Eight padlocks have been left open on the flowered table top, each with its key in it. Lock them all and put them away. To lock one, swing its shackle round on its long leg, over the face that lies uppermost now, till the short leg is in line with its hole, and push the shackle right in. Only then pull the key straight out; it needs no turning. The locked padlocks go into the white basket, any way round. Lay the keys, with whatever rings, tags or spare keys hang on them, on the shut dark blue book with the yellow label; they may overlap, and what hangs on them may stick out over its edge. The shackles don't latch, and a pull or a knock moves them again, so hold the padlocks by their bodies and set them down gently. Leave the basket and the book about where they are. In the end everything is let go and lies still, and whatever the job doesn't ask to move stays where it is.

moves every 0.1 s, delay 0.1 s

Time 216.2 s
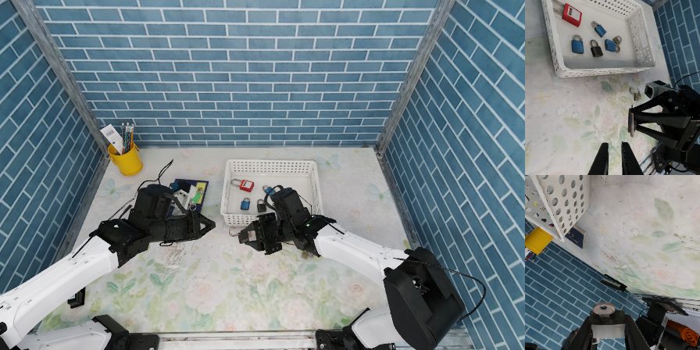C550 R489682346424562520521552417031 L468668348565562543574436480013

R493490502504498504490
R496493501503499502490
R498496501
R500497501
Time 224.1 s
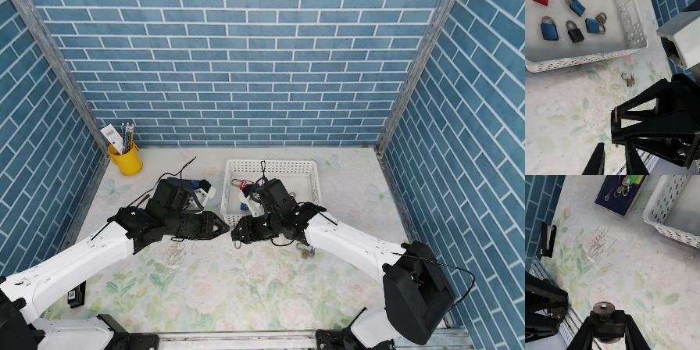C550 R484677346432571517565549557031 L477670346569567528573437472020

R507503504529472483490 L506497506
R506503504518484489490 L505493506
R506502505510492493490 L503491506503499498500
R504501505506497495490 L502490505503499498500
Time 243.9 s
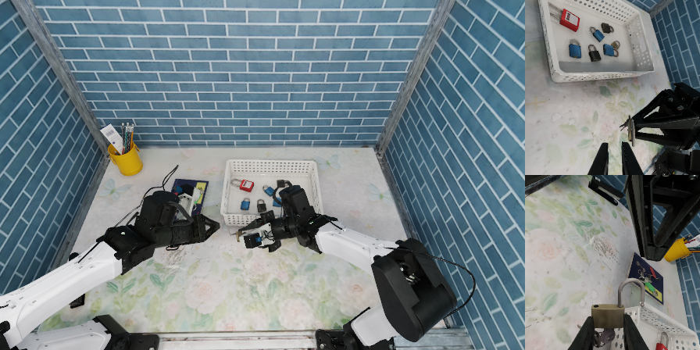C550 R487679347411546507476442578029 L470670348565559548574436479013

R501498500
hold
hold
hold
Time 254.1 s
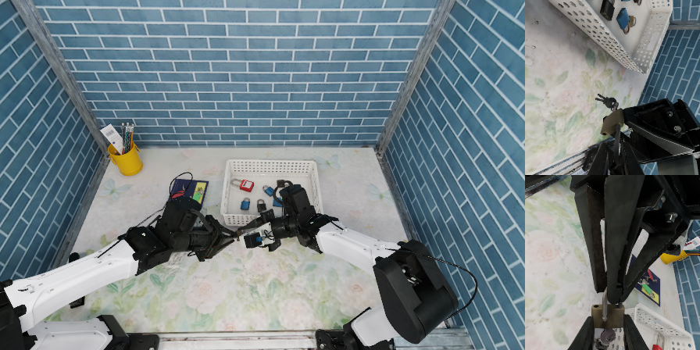C550 R487678346411545507476441577029 L482674342570561537548421539009

L486509492517512516500
L485510492529525522500
L485510492537536526500
L489511497539539526506
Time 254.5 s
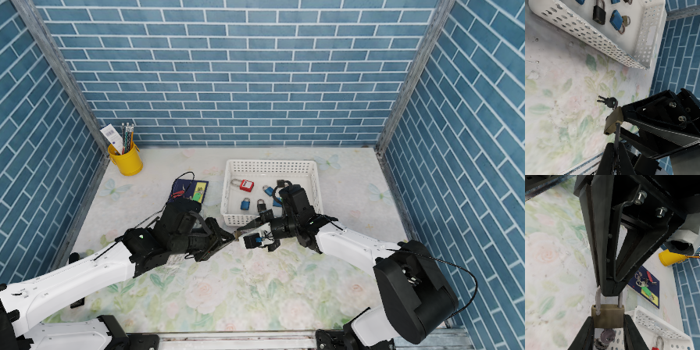C550 R486677346411544506476441577029 L481673341568563539561423518004

R501502501 L494512501539538525500
R501502502 L498513504528526518500
R501502501 L503514506517515511500
L505515507509508506500
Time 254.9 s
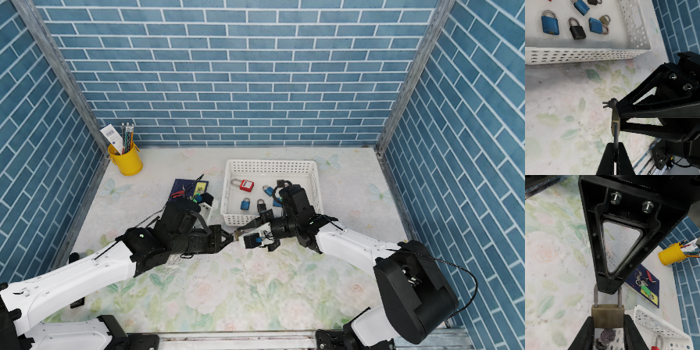C550 R487678347411545508476440576029 L481675342567564538574439472004

L506516507505505504500
R499500498 L502517504504504504500
R498498497 L499518501502504505500
R496497496498498502490 L492513493500504506527
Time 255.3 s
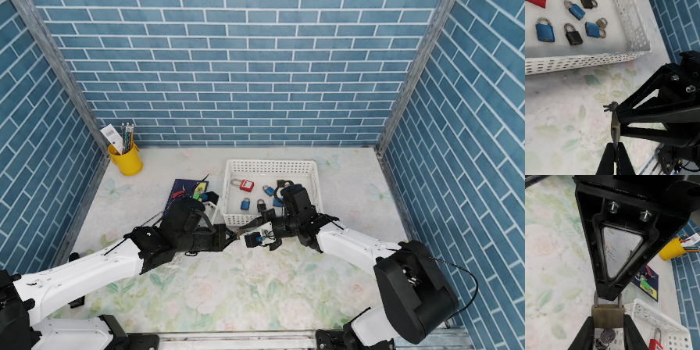C550 R488679348412547510477440577029 L483676344567563539574440470004

R496497495498498502490 L486510487499504507527
R496497496499498502490 L485500486497504504516
R498498499 L486488488497503500500
R499498501491506500490 L487485489496503499500
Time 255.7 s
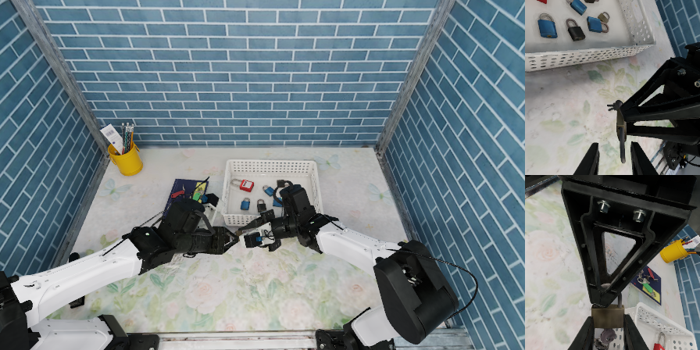C550 R487678346411546507476442578029 L481677341566566537575442468030

R499499501481513498490 L487485490496503498500
R499499502464526497490 L490489493497502499489
R500498503452537495490 L491491495498502499489
R502497506445547495490 L492490495497502499493
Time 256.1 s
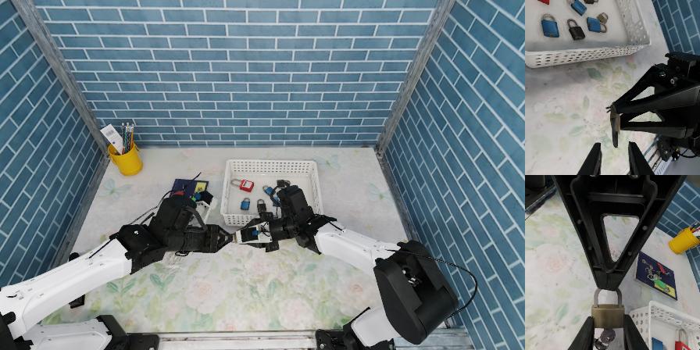C550 R486679345413548506485462591029 L478673341567565535574441469022

R504497507441553495490 L490488495496502498500
R506499509441558496490 L493489494495502498500
R508501510441561497490 L496492494495502498500
R509501510444564500490 L501499495495502498500
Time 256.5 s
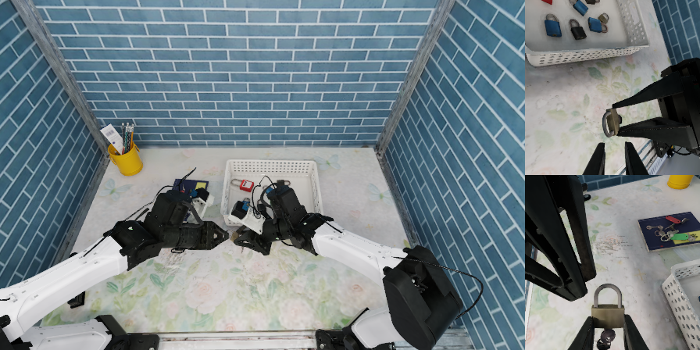C550 R484678344420558513528517595029 L477670341567566534574439471019

R509500510447567502490 L504505498495502498500
R510498510451569504490 L503506499495501499500
R509496511454570506490 L502505499496501499500
R510494513458572509490 L501500499497501498500
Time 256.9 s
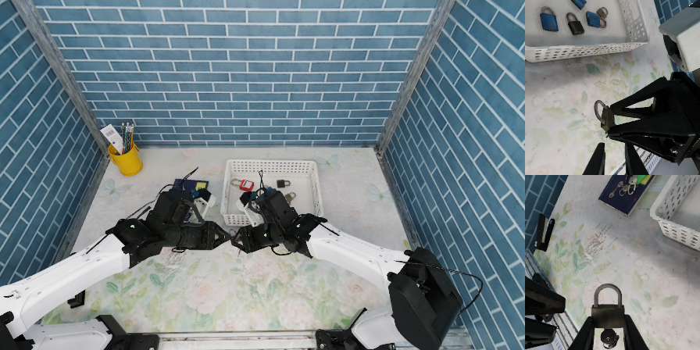C550 R484679342433570523573559534029 L477672340567567531574439472019

R511494514461573511490 L501498499498501497500
R511494514465574514490 L501498499498500498500
R511494514468574515490 L500498499
R511494514475566514490
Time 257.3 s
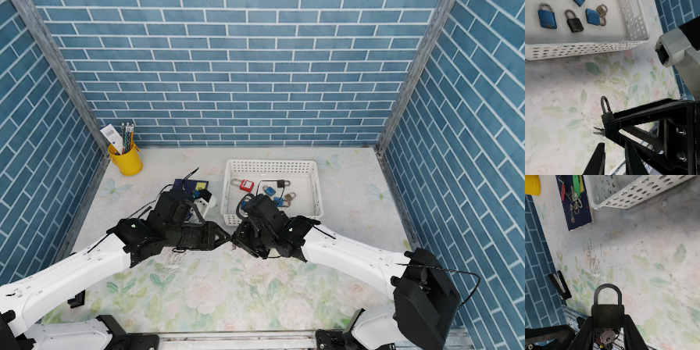C550 R484679341444576533565565460029 L478671340568567530573438473019

R511494515481558513490
R510494517491541508490
R510497516497526503490
R509499515501516499490
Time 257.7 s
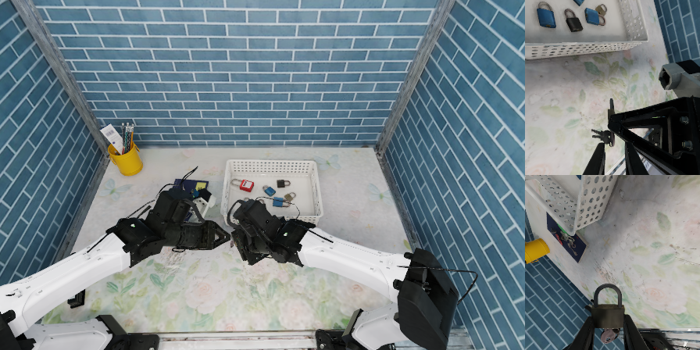C550 R484678341451577541533560427029 L478671340569566529572436473019

R508499513503510497490
R508499512504507496490
R507498511505505496490
R506498509505504496490
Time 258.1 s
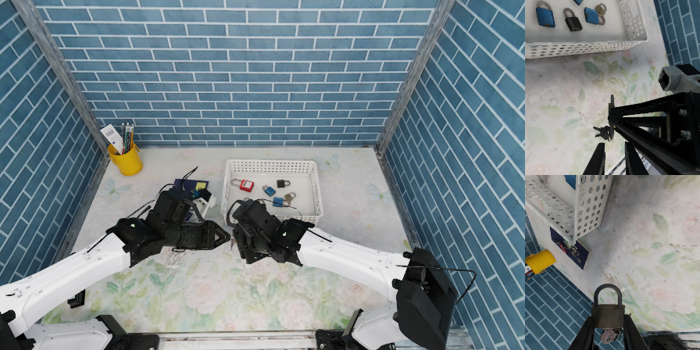C550 R485678343453577543528559425029 L478671340569566529572436473019

R505499507504503497490
R504500505502501498490
R502500502
hold
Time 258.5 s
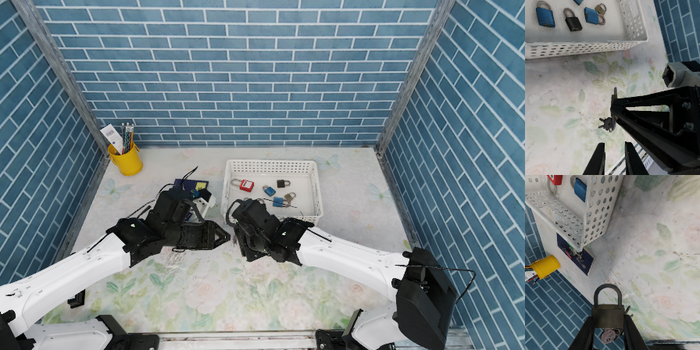C550 R486677344456577547528561426029 L478671340569566529572436473019

hold
hold
hold
hold
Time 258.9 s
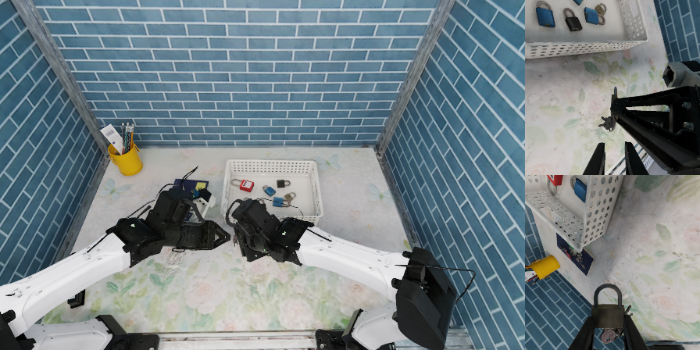C550 R486677345456577547528561426029 L478671340569566529572436473019

hold
L503508501501501499500
L506517502501501497500
L507521504501500498500
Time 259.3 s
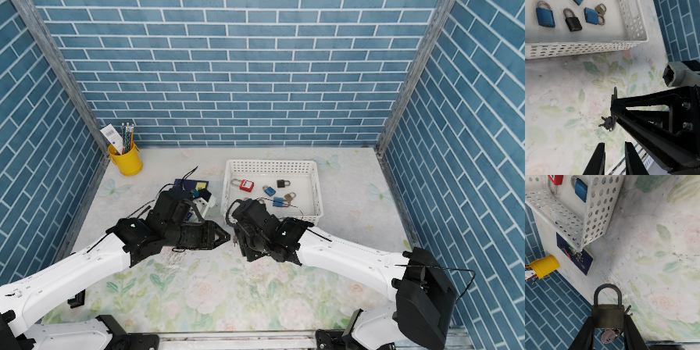C550 R486677345456577547529561426029 L478671340570565530572436473019

L507525504499499501500
L509520505
L509518505
L509510502500501500493
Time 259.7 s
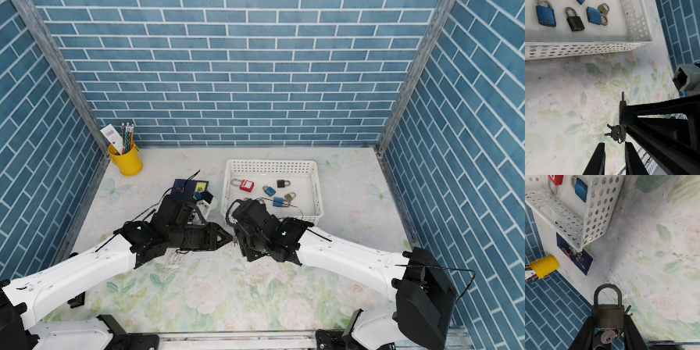C550 R486677344456577546529561426029 L479676342569566531572436474019

L509504500500502499493
L507503500
L507504500
L506504500499502499487
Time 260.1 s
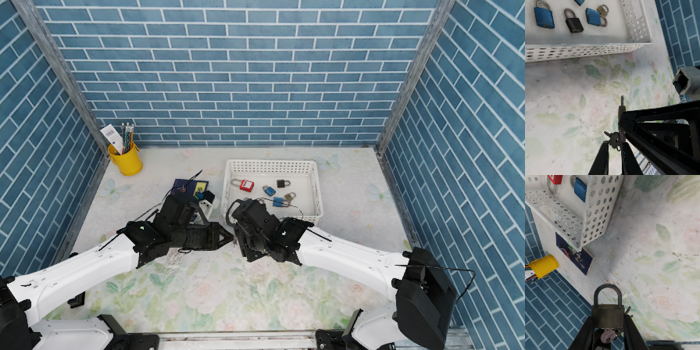C550 R486677344456577546529561426029 L480676342569565531572436474013

L506504500499502499487
L506503500
L506503500
L506502499
